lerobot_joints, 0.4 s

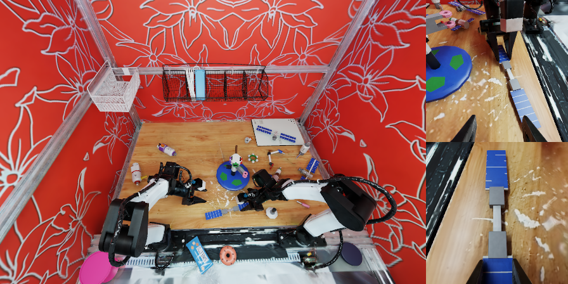R joints 39 86 28 -9 -39 -56, 140 -58 23, -14 69 -71, 98 21 0, 31. L joints -9 74 31 -37 61 77, 167 124 102, -6 -88 -47, -100 6 1, 49. Camera -148 96 863, 64 -2 -77, -3 -100 1
{"right_j1.pos": 38.6, "right_j2.pos": 85.7, "right_j3.pos": 28.0, "right_j4.pos": -9.1, "right_j5.pos": -39.5, "right_j6.pos": -56.3, "right_grip.pos": 33, "left_j1.pos": -9.1, "left_j2.pos": 73.7, "left_j3.pos": 31.2, "left_j4.pos": -37.4, "left_j5.pos": 60.9, "left_j6.pos": 77.4, "left_grip.pos": 53}

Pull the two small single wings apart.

{"right_j1.pos": 37.8, "right_j2.pos": 80.2, "right_j3.pos": 30.2, "right_j4.pos": -12.0, "right_j5.pos": -36.8, "right_j6.pos": -48.5, "right_grip.pos": 0, "left_j1.pos": -14.7, "left_j2.pos": 75.8, "left_j3.pos": 27.1, "left_j4.pos": -19.6, "left_j5.pos": 58.3, "left_j6.pos": 64.3, "left_grip.pos": 53}
